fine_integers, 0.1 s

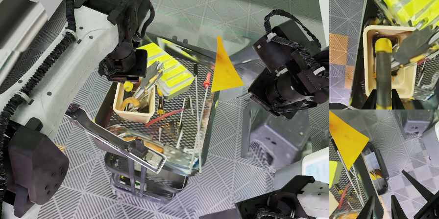R 239 -285 191, 29 -23 -93, -79 -61 -9, 24. L 386 8 149, 12 -16 -98, -31 -94 12, 22. Camera 49 76 639, 42 -24 -88, -27 -95 13
23877,-28454,19101,26895,-13451,5652,2394,38588,841,14868,29538,-4592,2225,2185

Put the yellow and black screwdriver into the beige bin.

23894,-28468,19120,26885,-13458,5652,2490,38947,1524,14323,29867,-4629,1882,0
